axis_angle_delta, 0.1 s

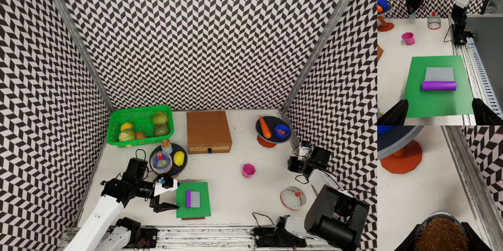R 305 -454 84, 62 -16 -77, -26 -97 0, 48. L 118 118 192, -1 -87 -49, -100 1 0, 81. Camera -111 55 892, 63 1 -77, 0 -100 -2

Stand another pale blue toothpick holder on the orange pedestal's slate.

right position: 0.1 0.0 0.3; rotation: -0.80 -0.60 0.03 0.2; gripper: 0.3
left position: 0.0 0.0 0.0; rotation: 0.76 0.39 0.51 0.1; gripper: 8.1
